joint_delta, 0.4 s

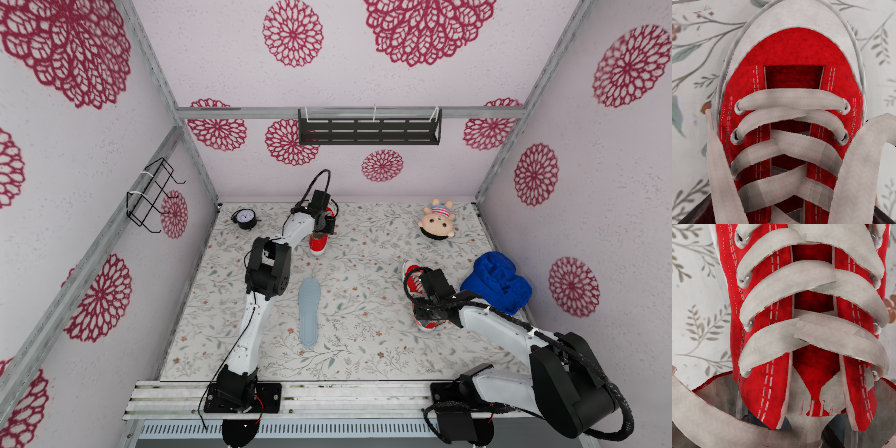R joints 22 73 32 -28 6 19, 240 -226 34, 37 3 -93, 4 -100 -1, 35. L joints -20 145 122 -35 -6 -9, 585 113 35, 55 -8 -83, -16 -99 -1, 73. Camera -122 57 890, 64 0 -77, 0 -100 0

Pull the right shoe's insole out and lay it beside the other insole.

R498503479505502499501 L500500500500500500460
